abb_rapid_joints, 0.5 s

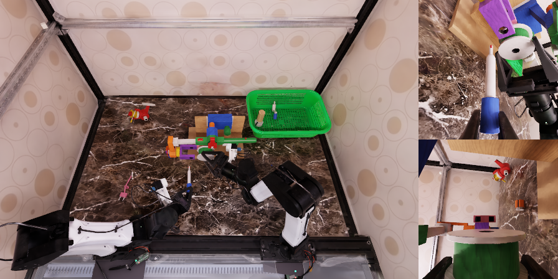R joints 41 108 28 77 -22 84, 318 -2 123, 54 84 -5, 4 -9 -100, 70. L joints -73 66 10 31 -41 -78, 189 65 105, 83 -47 -31, 1 -55 84, 17. Camera -89 -15 912, 53 0 -85, 0 -100 0
T_ROB_R: MoveAbsJ [41.4,107.9,28.1,77.1,-22.0,83.6], vmax, fine, tool0;
T_ROB_R: g_MoveTo 69.5;
T_ROB_L: MoveAbsJ [-73.5,66.0,10.0,31.0,-40.9,-78.3], vmax, fine, tool0;
T_ROB_L: g_MoveTo 17.1;

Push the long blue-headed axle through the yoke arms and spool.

T_ROB_R: g_MoveTo 28.8;
T_ROB_L: MoveAbsJ [-73.0,65.2,9.3,35.2,-38.8,-76.7], vmax, fine, tool0;
T_ROB_L: g_MoveTo 0.0;
